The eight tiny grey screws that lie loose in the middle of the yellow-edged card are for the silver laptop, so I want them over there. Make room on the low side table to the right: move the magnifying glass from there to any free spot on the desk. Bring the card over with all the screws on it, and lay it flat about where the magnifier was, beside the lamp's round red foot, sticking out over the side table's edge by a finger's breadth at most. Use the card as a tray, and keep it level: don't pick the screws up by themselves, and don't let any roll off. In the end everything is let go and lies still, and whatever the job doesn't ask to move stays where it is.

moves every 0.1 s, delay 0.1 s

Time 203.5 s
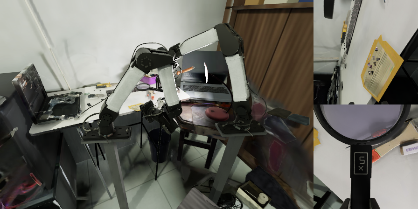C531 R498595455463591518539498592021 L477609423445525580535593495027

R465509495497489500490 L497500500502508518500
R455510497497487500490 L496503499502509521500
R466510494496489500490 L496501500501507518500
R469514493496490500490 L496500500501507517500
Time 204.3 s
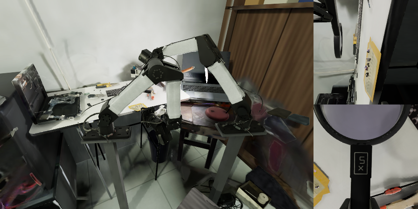C531 R477599458460591513525497597021 L478612422451512587514599495027

R479522492496495499490 L496497501501504513500
R484518493497496500490 L496497501500503511500
R488517493497496500490 L495496501500502510500
R490516493497497500490 L494496500500502509500
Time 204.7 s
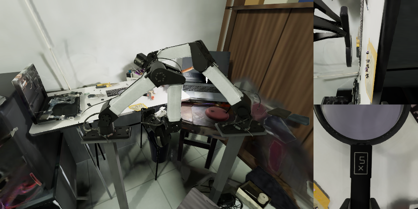C531 R471604457461591511522498598021 L479612422453509588510599495027

R489516494497497501490 L494497500500501509500
R489516494497497501490 L494497500500501509500
R490514493497497501490 L494497500500501509500
R490513494498497501490 L493497500500501509500
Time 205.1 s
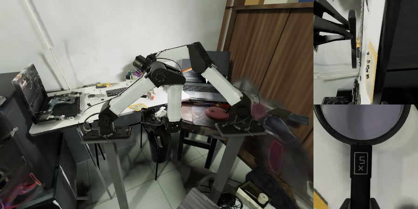C531 R470607457462592510522498598021 L479612422454508588510599496027

R491513494498497502490 L493497500499501509500
R491511494498497502490 L493497500499501509500
R491512495498498502490 L493497500499501509500
R493514494498498501490 L493497500499501509500
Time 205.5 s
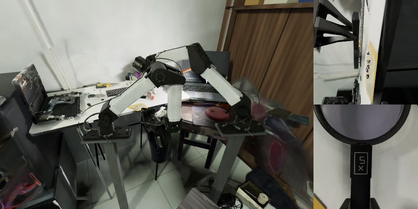C531 R470608457461592510521498598021 L479612422454508588510599496027

R493514494497497501490 L493497500499501509500
R493513494497497501490 L493497500499501509500
R494512494497498501490 L494497500499501509500
R493510494498498502490 L495498500500501507500
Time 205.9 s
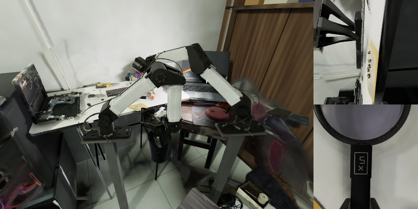C531 R470609457462592510521498598021 L478612422454507588507600495027

R493508494498498502490 L498499500500501504500
R493508494498497502490
R495509494497497501490
R495509493497497501490
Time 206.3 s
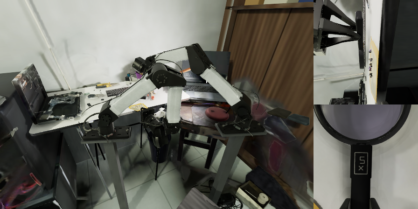C531 R469609457461592510521498598021 L477612422454506589503600495027

R495509493497498501490
R495509493497498501490
R495509493497498501490
R495509493497497501490
R495509493497497501490
R495509494498498501490
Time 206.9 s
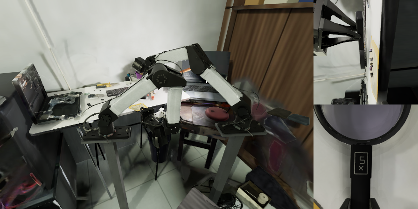C531 R469609457461592510521499598021 L477612422454505589501600495027

R495508494498498501490
R495508495
R496508495
R496508495
R496508495
R496509495 L499501501
R496510495 L499501502
R497510496 L498503504
R498510496 L498505506
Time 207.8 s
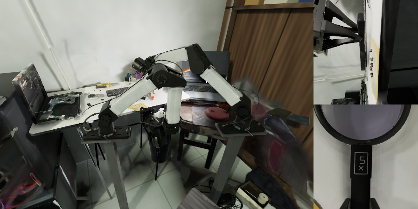C531 R468610457460591509521499598021 L477612422455505589501600495027

R498509496 L496506508
R499509496 L495507510
R499509496 L495507511
R499509496 L495507511
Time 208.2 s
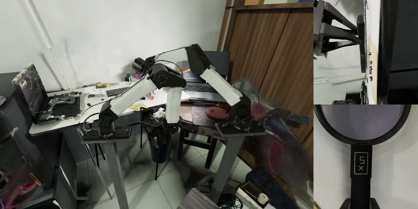C531 R468610457460591509521499598021 L476612424455504589500600495027

R499508496 L496506509
R499508496 L497505509
R499507497 L498504509
R499505497 L498504508500499497500
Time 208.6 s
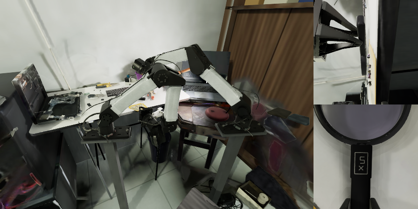C531 R468611456460591508520500598021 L475613427455504589499600495027

R499502498 L498503507500499497500
R499502498 L500503505500499497500
R499502499 L500502503500500497500
R500502499 L501502503500500496500
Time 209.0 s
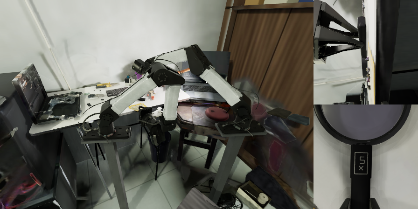C531 R468612456460591508520500598021 L474613428455504589499600495027

R500502499 L500502502500499496500
R500502499 L501502502501499496500
R500502499 L501501502501499495500
L501501502501499496500
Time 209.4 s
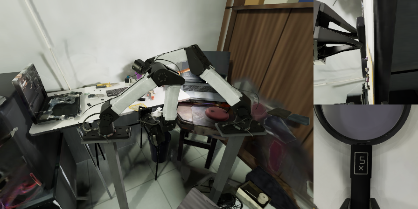C531 R468612456460591508520500598021 L474613428455504589498600494027

L500501502501499496500
L501501502501499496500
L500501502501499496500
L500501502501499496500
L500501502501499496500
L501501502501499496500
R501501499500500499516 L500501502501499496500
R501501499500500499516 L500501502501499496500
R501501499500500499512 L500501502500499496500
L500501502500499496500
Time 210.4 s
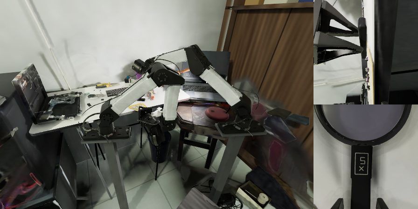C531 R467612456459591507519501598035 L474613428455504589499600495027

R502501500 L501501502500499496500
R502501500 L502500502501499496500
R502501500 L502500502501499496500
R502501500 L501499502501499497500
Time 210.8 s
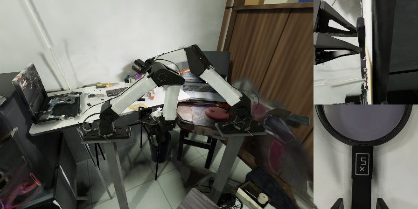C531 R467612456459591507519501598035 L474614428455505589499600494027

R502498500 L501499502501499497500
R503496499 L501499502500499497500
R505489499
R506483498
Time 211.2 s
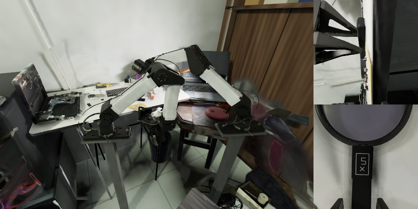C531 R467612456459591507519501598035 L474614428455505589499600495027

R513475496500504498500 L501499502501499497500
R519466495500506498500 L501499502501499497500
R529456492501511498500 L501499502501499497500
R536447492502515498500 L501499501501499497500
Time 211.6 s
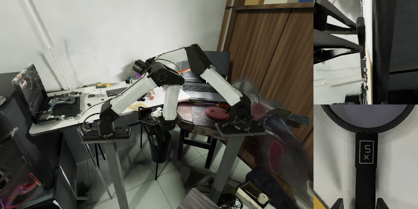C531 R471612454463593506521502598035 L474614428455505589499600494027

R540447492503519498500 L501499501501499497500
R542453493503520498500 L502499501
R539465495503519497500 L502499501
R541471495502520496500 L501499501
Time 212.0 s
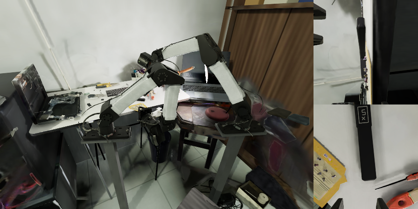C531 R482601450467594511534501594035 L474614428455505589500600495027

R543473494502521495500
R544473493502521495500
R545469493503522495500
R546469493504522496500
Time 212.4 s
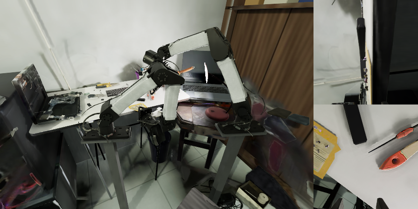C531 R494597447475596515549499587035 L474614428455505589500600495027

R546471493503521495500
R549472492503522495500
R549473493503522494500
R549475492503522494500
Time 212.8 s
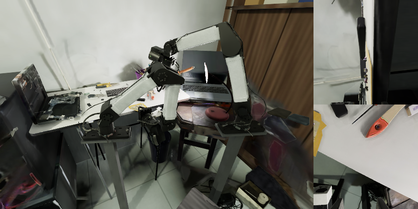C531 R505591444482596519564496577035 L474614428454505589501600495027

R550475491503522494500
R553475490503522493500
R552476491503521493500
R550476491503521493500
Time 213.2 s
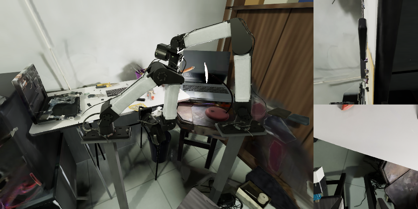C531 R517586440491597522576493564035 L474614428454505589502600495027

R547479493503519493500
R545482494503518493500
R537485496503514494500
R534485497503512495500
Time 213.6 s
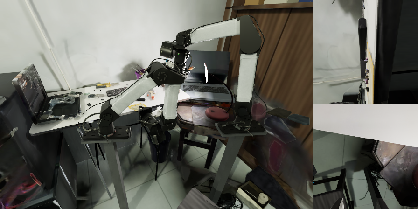C531 R526582437498597522584490553035 L474614428454505589502600495027

R531486498503511496500
R530486498503510496500
R528486499504509496500
R526486501504509496500
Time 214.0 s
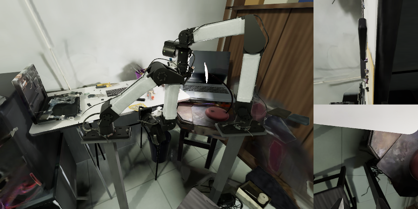C531 R530581436502598522588488547035 L474614428454505589502600495027

R524488502504508496500
R523488502504507497500
R524488502504507497500
R525487501504508497500
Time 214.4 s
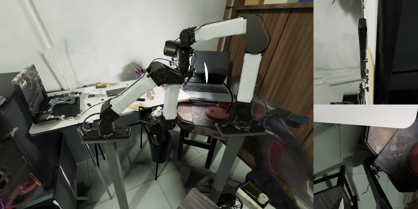C531 R533580435504597522589487544035 L474614428454505589502600495027

R523488502504507497500
R520489502503506497500
R518491503503505497500
R517491503503504497500
